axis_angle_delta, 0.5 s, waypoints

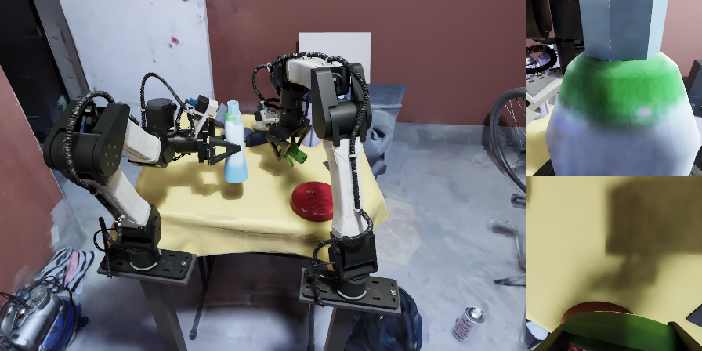R 350 -54 96, -4 2 -100, 86 -51 -4, 72. L 255 70 185, 27 -96 -6, -96 -28 7, 70. Camera -476 -117 721, 75 12 -66, 16 -99 0

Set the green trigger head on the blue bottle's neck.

right position: -7.4 -3.7 10.8; rotation: 0.98 -0.20 -0.03 39.0; gripper: 3.1
left position: -0.6 -4.0 0.5; rotation: -0.05 -0.20 -0.98 12.2; gripper: 3.0
